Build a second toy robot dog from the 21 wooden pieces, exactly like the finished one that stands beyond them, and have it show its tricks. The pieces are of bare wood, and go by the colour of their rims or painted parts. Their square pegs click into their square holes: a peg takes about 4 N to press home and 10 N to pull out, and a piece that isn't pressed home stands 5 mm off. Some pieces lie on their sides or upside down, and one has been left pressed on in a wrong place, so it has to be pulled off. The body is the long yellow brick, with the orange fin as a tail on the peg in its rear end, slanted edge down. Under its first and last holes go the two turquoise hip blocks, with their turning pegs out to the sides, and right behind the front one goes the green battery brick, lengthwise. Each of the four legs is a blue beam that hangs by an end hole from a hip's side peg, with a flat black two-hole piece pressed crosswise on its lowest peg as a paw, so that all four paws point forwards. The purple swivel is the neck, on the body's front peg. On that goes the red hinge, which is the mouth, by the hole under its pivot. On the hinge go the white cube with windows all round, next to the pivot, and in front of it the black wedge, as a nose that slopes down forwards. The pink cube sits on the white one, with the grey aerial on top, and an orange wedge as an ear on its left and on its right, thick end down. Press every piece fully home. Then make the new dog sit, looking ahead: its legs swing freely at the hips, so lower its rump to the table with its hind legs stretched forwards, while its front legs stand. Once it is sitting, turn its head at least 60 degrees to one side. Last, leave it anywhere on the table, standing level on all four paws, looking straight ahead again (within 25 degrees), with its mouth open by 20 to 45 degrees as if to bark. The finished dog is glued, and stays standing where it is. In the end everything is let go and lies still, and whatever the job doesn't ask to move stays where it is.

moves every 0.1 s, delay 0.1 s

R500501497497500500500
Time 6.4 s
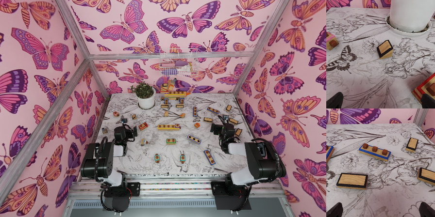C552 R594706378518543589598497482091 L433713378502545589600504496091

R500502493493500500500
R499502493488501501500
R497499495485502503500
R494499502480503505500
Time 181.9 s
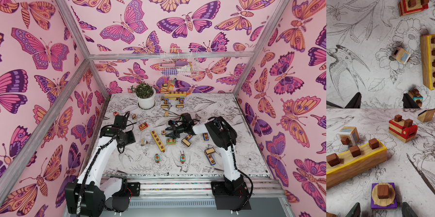C552 R498722370409543501504507600049 L444696341510595529595482525048

R544443501505517489500 L497508564523550500500
R547448498505518488500 L497508565524551500500
R550457493504519487500 L498504564524549499500
R552463488502519486500 L497499564526547498500
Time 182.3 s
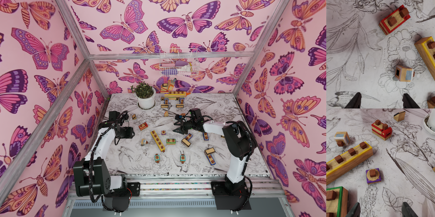C552 R513706371418554519524502597049 L441704358527591533596479479048

R555469482501519486500 L497496560525545497500
R556471479502520486500 L497499555523543497500
R558475474502520486500 L498500550521541497500
R559479471501520486500 L499502544519539496500
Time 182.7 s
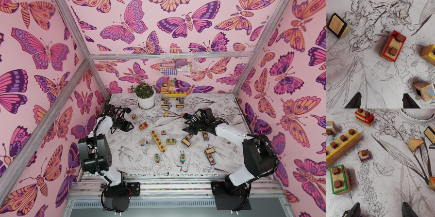C552 R530697367433565536543494590049 L439706375543584534579484441048

R559483468501520486500 L499502539516536495500
R559487465501520486500 L499503536514534495500
R559492461500520486500 L500503530512530495500
R559495459500521486500 L501503524510527494500
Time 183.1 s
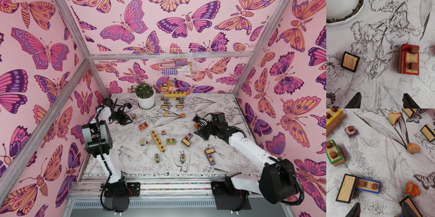C552 R548692358453573550559484579049 L437708390554579530555494417048

R557499457500520487500 L501503519508524494500
R555502456501520487500 L500504518507522494500
R548504460501518489500 L500504517506519494500
R541504464502515491500 L500505515505516494500
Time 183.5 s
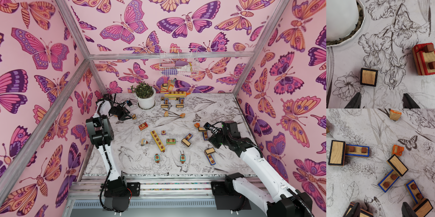C552 R565691346475577558570473566049 L435709399560576524535502406048

R530503474502512494500 L501508511504511494500
R522502480502509496500 L501511508503508495500
R512499488503505498500 L502513502500504495500
R507498493504504500500 L502512501499502495500
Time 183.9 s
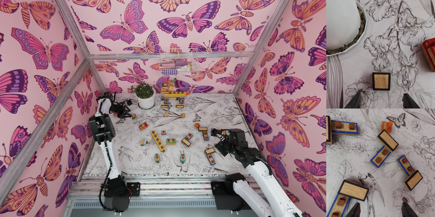C552 R574691338488578562575466557049 L434711403563575522525507403048

R502497496504502501500 L502508500499501494500
R500495499504501502500 L502506500499501495500
R499495500504501503500 L502505500499501495500
R498495501504501503500 L502504500500500495500
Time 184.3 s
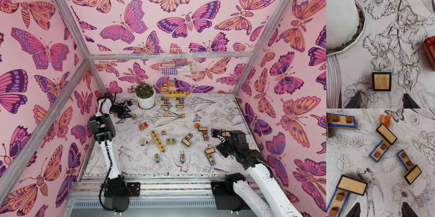C552 R576692337491578562575465555049 L434714404563575520524507403048

R497494501504500503500 L502503500500500495500
R497495501504500503500 L502503500500500495500
R498496501503500502500 L502504500499500495500
R498497502 L502504500499501497500
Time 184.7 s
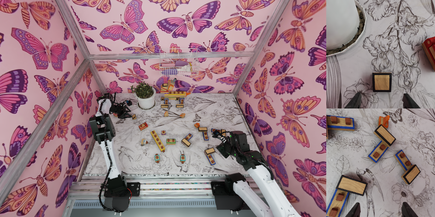C552 R577692336491577563576465554049 L435714404565573521524506403048

R498497503 L501502500
R499498502 L501498500
R499499502 L501495500
L500496500
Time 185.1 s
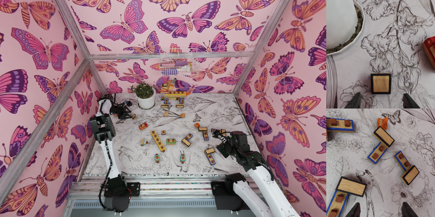C552 R576691337491576564577464553049 L435715404566572519523505403048

L500497500
L500497500
L500498500
hold
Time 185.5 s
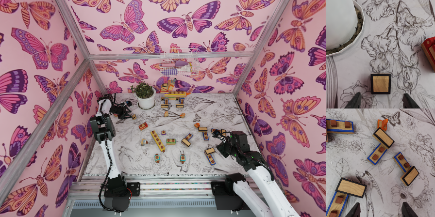C552 R576691337490575565577464553049 L435715404567572519523505403048

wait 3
L500503504502499500500
L501508507504498501500
L505517508504498501500
L509523507503498500500
L509519507502498500500
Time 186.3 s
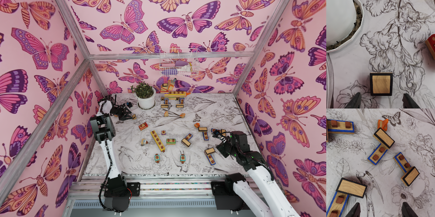C552 R576691337490576565577464553049 L435720404566572520524505403048

L511516507
L510512505501499500500
L508510502
L505506501
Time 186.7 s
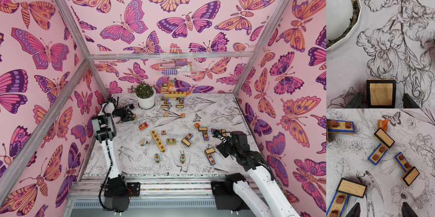C552 R576691337490576565577464553049 L437724405566572521524506403048

L503505501
L503503501
L503501501
L503501501
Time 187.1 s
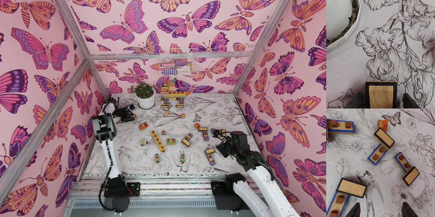C552 R576691337490576565577464553049 L438725405566572522524507403048

L503502500
L502501500
L502500500
L501498501
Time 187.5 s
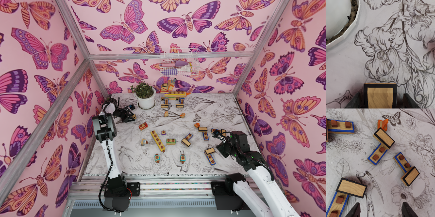C552 R576691337490576565577464553049 L438726404566572521525506403048

L500497501
L500497501
L500497501
L500497501
L500497501500500500460
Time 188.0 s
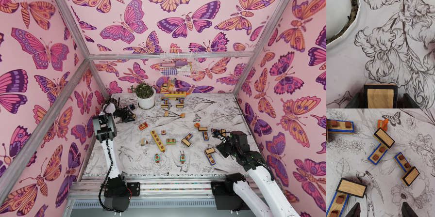C552 R576691337490576565577464553049 L438726405566572522525506403048

L500497500500500500460
L500497501500500500470
L500497501500500500470
L500497501500500500470
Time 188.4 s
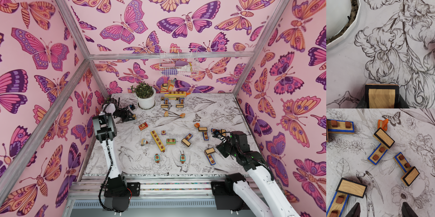C552 R576691337490576565577464553049 L438726405566572522525506403030

L499489500499500500490
L499481499
L502471501501497501490
L504464501502494502490
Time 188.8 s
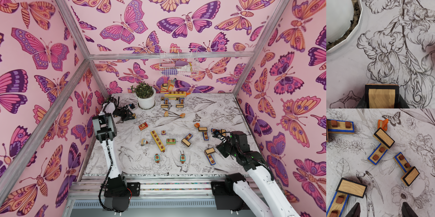C552 R576691337490576565577464553049 L438723405566572522526506403030

L510463497504491502490
L514467493505489503490
L516479486503488502490
L514487486503487502490
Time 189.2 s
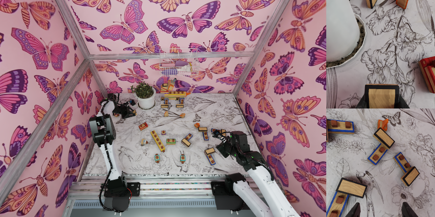C552 R576691337490576565577464553049 L443709402564571529532509406030

L512495484502487502490
L511499483502486502490
L511503480502487501490
L511506478502487501490
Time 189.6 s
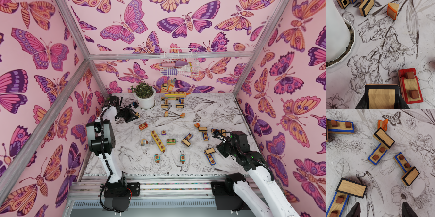C552 R576691337490576565577464553049 L449705394562570534540508409030

L508511479501489501490
L506514482501490501490
L502520490502493502490
L499525496502495502490
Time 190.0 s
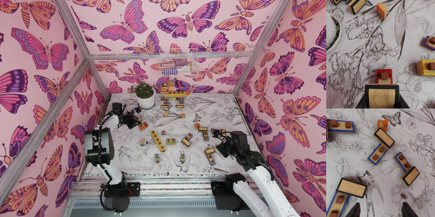C552 R576691337490576565577464553049 L455705383561570538548506412030

L496524501501496503490
L495522503500497503490
L495517504501498503490
L495516504500498503490
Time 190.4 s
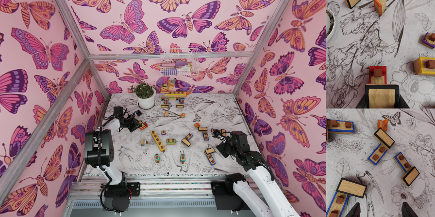C552 R576691337490576565577464553049 L456709380560569540551505414030

L495516503500498503490
L496515503499498503490
L496516502499499503490
L496516502499499503490
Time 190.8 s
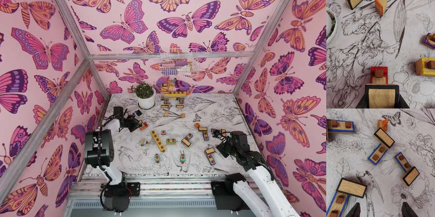C552 R576691337490576565577464553049 L456710380560569540551506414030

L496515501499499503490
L497512501
L498506501
L499501502
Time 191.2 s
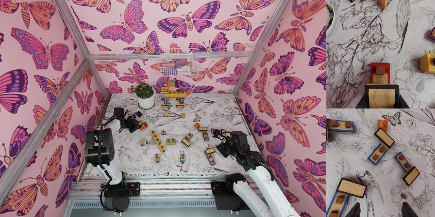C552 R576691337490576565577464553049 L455713380558571540552506415030

hold
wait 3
L501501501
L502503502
L502503502
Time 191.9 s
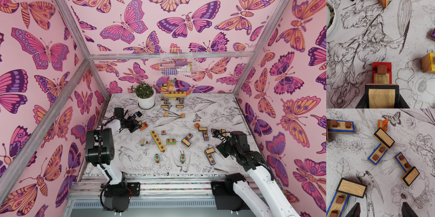C552 R576691337490576565577464553049 L455714381557571540552507415031

L502502503
L501500502
L501499502
L500499501
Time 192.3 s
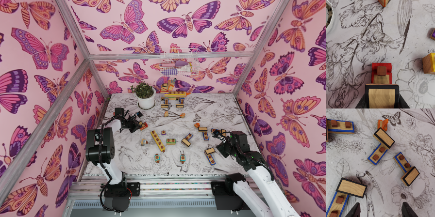C552 R576691337490576565577464553049 L455715381558571540551507414031

L500499501
hold
L500502501
L500505501499500500490
L500508500
L500509500498500500490
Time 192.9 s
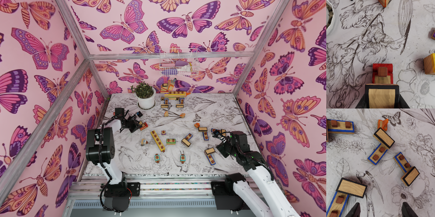C552 R576691337490576565577464553049 L455716381558571540551507414031

L500506500
L500503500
hold
hold
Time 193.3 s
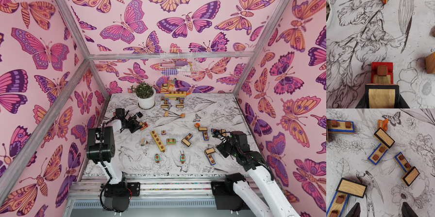C552 R576691337490576565577464553049 L455717381558572539551506414031

hold
L497514490493500503490
L494528481486499505490
L493536474482498507490
L491542468479498508490
L491538468481498507490
L492538468481498507490
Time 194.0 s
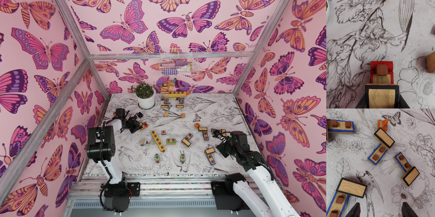C552 R576691337490576565577464553049 L455719381558572538551505414031

L492538468481498507490
L492538468481498507490
L496518485491499503490
L501498502502501499490
L501498502
hold
L500500500500501500519
L500500500500501500519
L500500500500501500517
hold
